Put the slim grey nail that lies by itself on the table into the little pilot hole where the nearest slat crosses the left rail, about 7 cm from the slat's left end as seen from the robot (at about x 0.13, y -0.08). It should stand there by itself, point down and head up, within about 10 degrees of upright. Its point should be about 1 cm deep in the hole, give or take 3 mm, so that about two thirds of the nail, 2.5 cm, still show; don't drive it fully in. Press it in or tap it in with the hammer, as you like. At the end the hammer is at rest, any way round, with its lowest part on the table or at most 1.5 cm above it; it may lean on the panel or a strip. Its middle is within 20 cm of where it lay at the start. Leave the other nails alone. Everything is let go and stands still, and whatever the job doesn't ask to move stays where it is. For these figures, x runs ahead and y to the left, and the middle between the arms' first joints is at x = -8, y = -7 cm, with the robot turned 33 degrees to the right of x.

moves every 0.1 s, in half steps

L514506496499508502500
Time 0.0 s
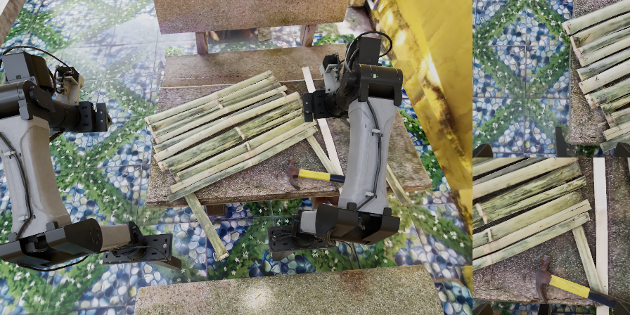C562 R559638360493589544599502511092 L407636348497588548600499509092

L529514494496518505500
L550524488493530508490
L565528482492542509490
L572526478494548513488
L569524475495550515493
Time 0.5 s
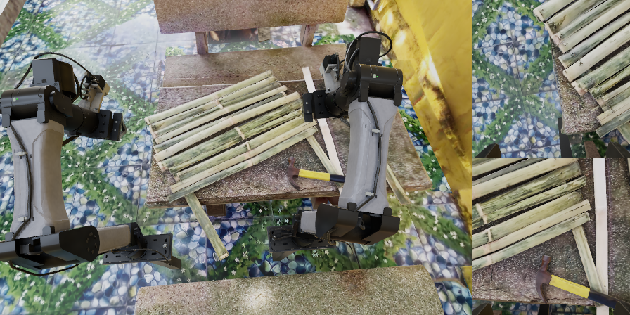C562 R559638360493589544599502511092 L418642347505591541599500488078

L569526475495550515490
L566526478495548515493
L565528479495548515490
L565528479495548515493
L562528480495548515490
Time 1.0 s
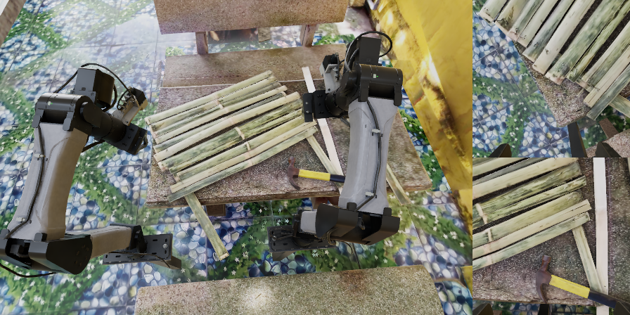C562 R559638360493589544599502511092 L434649343512594533590504456063

L562528480495548515493
L564530481495548515490
L564534481493548515493
L565536482493548515490
L564540484490548515493
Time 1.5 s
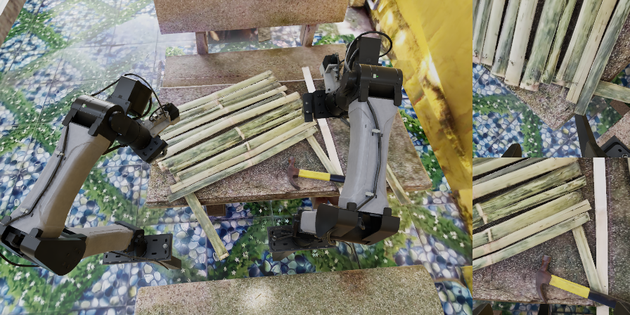C562 R559638360493589544599502511092 L449654339515596524570507429047

L564540484490548515490
L564540484490548515494
L564540481490550515490
L564542481490550515493
L564542481490550515490
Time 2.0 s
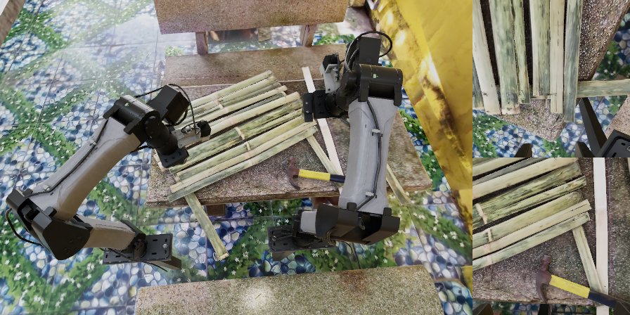C562 R559638360493589544599502511092 L463661336514598513544505410032

L564540481491550513494
L565536482491550513490
L563530483492548512493
L546518489495536509500
L541508493498532506493
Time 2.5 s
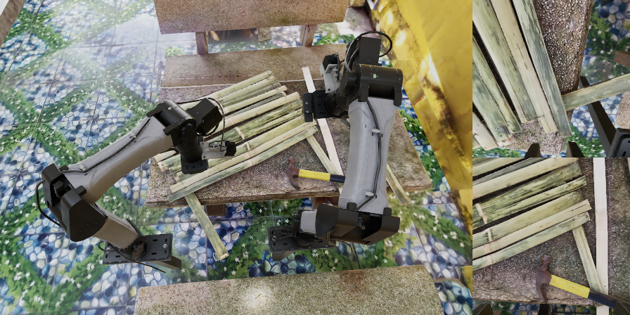C562 R559638360493589544599502511092 L476670333508600503517501401020

L534502495499528504493
L535504493499528504500
L529506491496524505500
L522504493496520505500
L519500493497518503500
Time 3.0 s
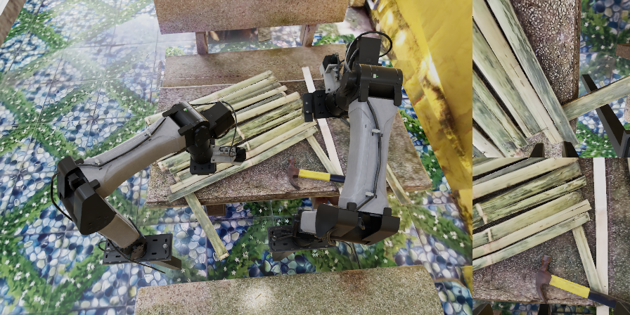C562 R559638360493589544599502511092 L482672333507600501504500400015

L519500493497518503500
L521500491497518503500
L521502491496516505500
L516500493496514505500
L509498492497510503500
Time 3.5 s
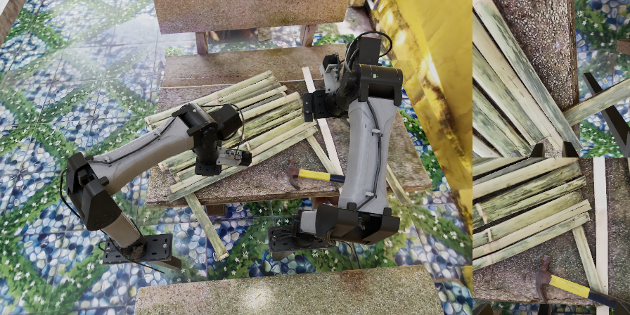C562 R559638360493589544599502511092 L485673332506600500497500400015

L504496493497508503500
L501494493497506503500
L501494493497506503500
L501494493497506503500
L499496492497504503500
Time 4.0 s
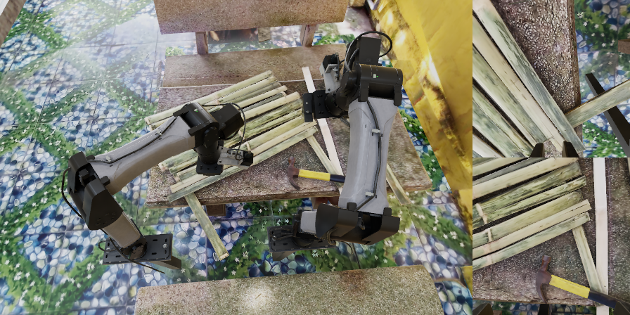C562 R559638360493589544599502511092 L486673333506600500494501400015

L495498490496502505500
L491500492496502505500
L492500493
L494500495
L495500496
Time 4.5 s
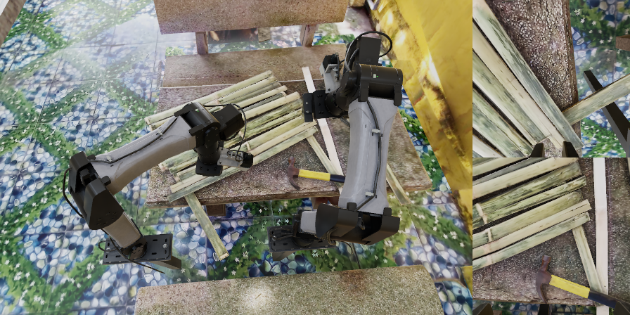C562 R559638360493589544599502511092 L486673332505600499493499400015

hold
hold
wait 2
L507508504500508500500
L513514506503516500500
L523524510504530501500
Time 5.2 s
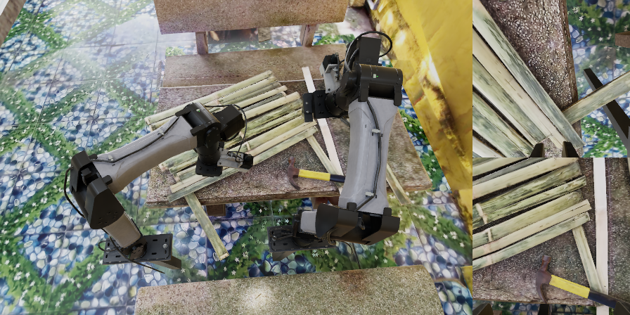C562 R559638360493589544599502511092 L486674331503600498489498401015

L534532513507540501500
L541536520510546501500
L546538526514548499500
L546536529515550497500
L546534532515552497500
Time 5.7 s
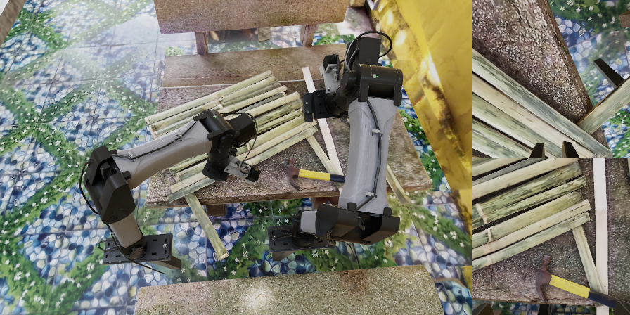C562 R559638360493589544599502511092 L492680332500600498462498407015

L546534532515552497500
L548536533515552497500
L551534533517552496505
L551532533517552496505
L551532533517552496500
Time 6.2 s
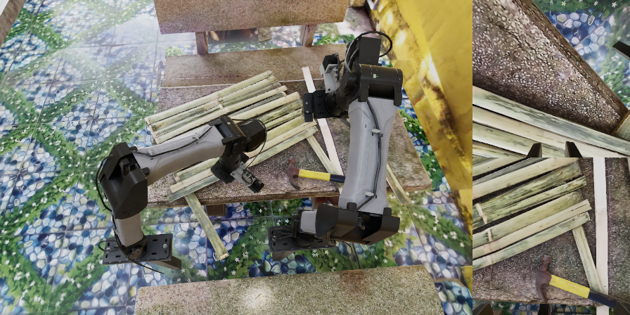C562 R559638360493589544599502511092 L498688334499600502435500424019

L551532533517552496500
L552532532515552497500
L552532532515552497500
L552534532515554497500
L550534530515554497500
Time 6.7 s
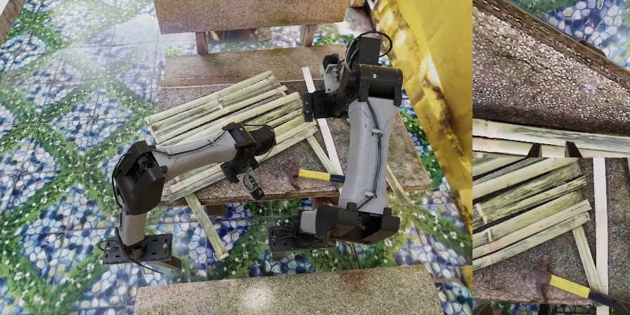C562 R559638360493589544599502511092 L506695336499600506415502448019

L550534530515552497506
L548532530515550497506
L540522527514538496500
L534520524512532495500
L533516523512528495500
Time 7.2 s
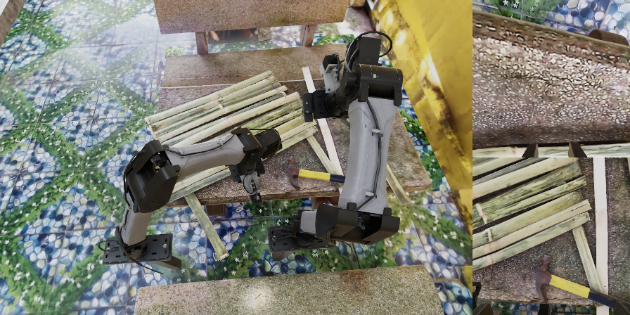C562 R559638360493589544599502511092 L511700338501600510404504471024

L531516522511526496500
L530518520510524498500
L527514518510520498500
L524514518510518498500
L524514518510518498500
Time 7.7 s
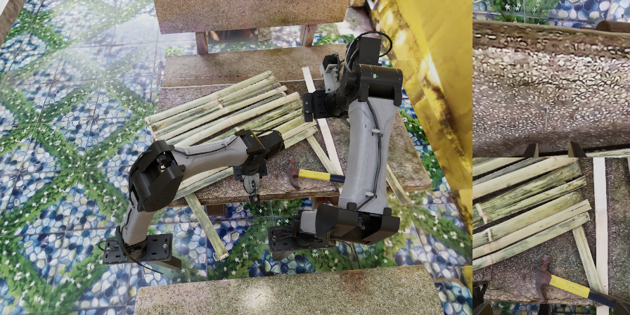C562 R559638360493589544599502511092 L514702339502599511401504484024

L524514518510518498500
L521512518508512497500
L517508514508508497500
L515504513508504497500
L514504515508502497500
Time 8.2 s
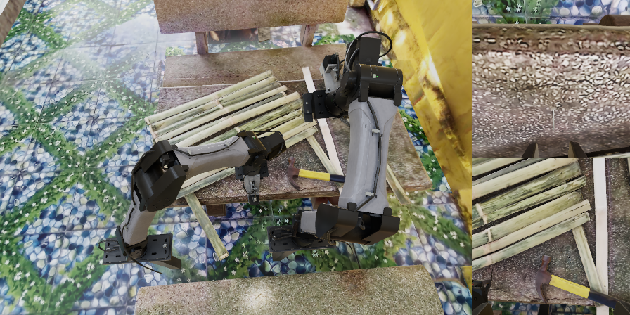C562 R559638360493589544599502511092 L515703340503599512401504491024

L512504513505500497500
L512504513505500497500
L509504511
L506502508
L503502505
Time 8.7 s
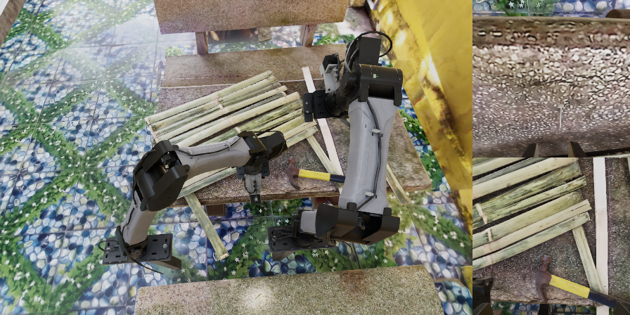C562 R559638360493589544599502511092 L517704341504599515401506491024

hold
hold
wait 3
L494510498497500503500
L490520497498500506500
L491520495498500506500
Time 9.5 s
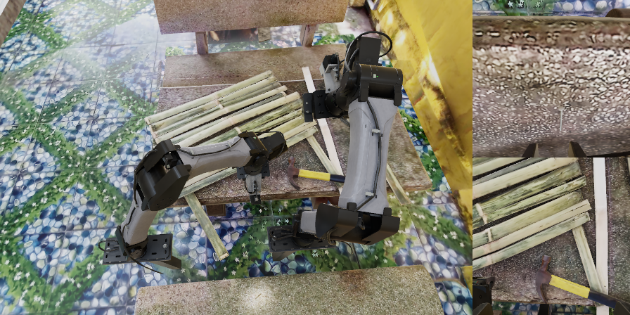C562 R559638360493589544599502511092 L517705342503599515401505491024

L490524497496500507500
L490526497496500507500
L490526497496500507500
L493518496
L494514498
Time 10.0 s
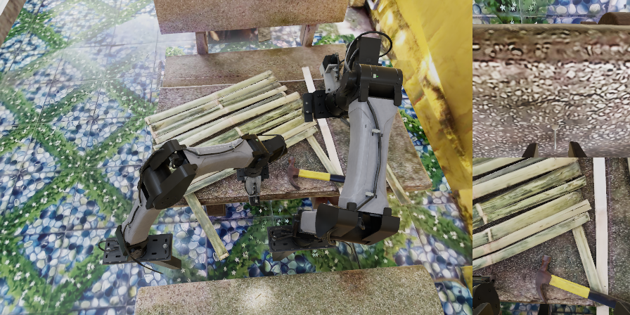C562 R559638360493589544599502511092 L516709341500599513400501491024

L496514499497500503500
L494518498496500505500
L493524496495500506500
L494516498
L496506499
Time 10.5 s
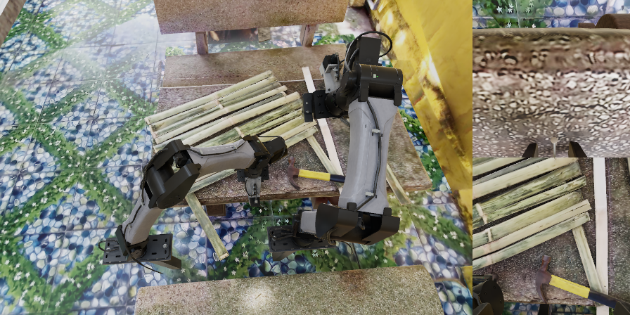C562 R559638360493589544599502511092 L516712341499599512400500491024

L494506498
L494506498
L494506498
L495506496
L495504496
L495504496
L494504498
L495504496
L495504496
L495504496
L495504496
L495504496
L497506497
L496508499
L496508499499498504475
L497508497497500503475
L501508498499500502490
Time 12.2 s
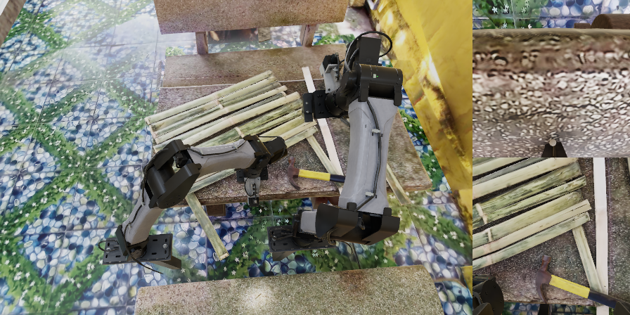C562 R559638360493589544599502511092 L515712341496599512400497491001

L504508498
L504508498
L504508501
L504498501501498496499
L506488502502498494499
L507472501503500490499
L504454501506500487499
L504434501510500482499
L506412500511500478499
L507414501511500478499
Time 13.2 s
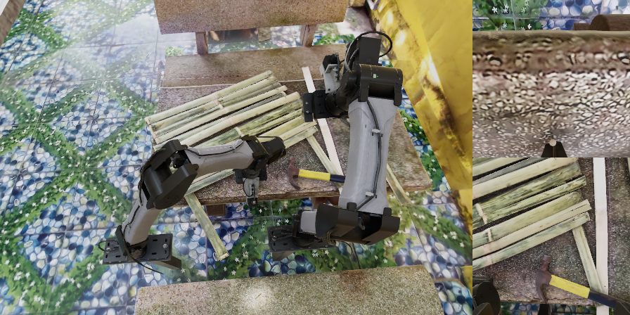C562 R559638360493589544599502511092 L514710341498599512400499491001

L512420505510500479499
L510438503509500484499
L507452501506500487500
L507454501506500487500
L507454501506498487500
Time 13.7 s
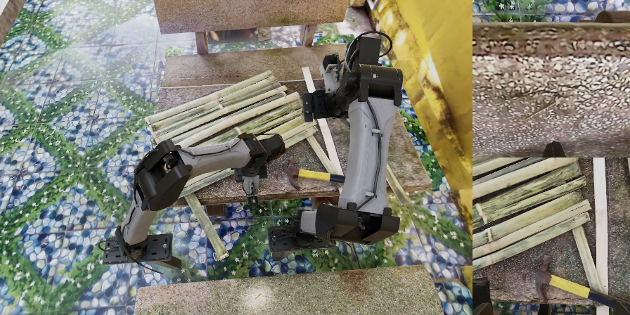C562 R559638360493589544599502511092 L514706341500599514400502491000

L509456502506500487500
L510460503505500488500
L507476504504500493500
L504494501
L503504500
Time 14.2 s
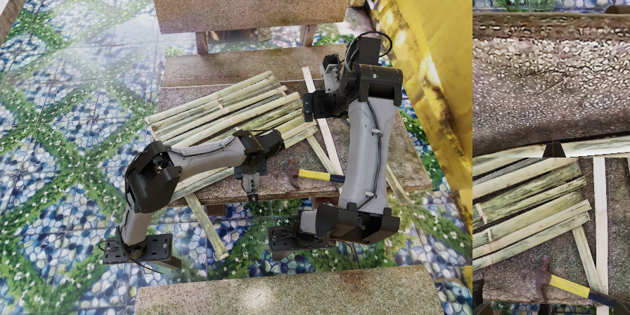C562 R559638360493589544599502511092 L515700341506598517401507491000

L502504501
L500504500
L500504500
L500504500
L500504500
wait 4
L508506491496500502540
L518508482493500502540
L528514471487500502540
L537520460485500505540
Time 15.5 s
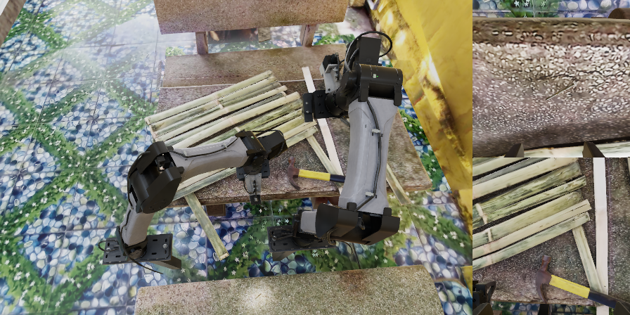C562 R559638360493589544599502511092 L518700340507599515401509492055

L530530459484500507534
L517536462484498510515
L502540473485496511500
L497536485490496512500
L496530489491496511500
